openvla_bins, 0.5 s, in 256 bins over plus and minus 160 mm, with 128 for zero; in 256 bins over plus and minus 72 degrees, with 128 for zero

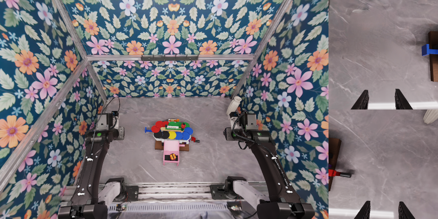R 366 135 767, -3 10 99, 100 -1 3, 36. L -255 128 759, 0 7 100, 100 1 -1, 35. Camera 883, 0 -64 -77

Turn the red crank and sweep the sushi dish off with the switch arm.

128 128 128 128 129 128 96 128 128 127 128 128 128 96
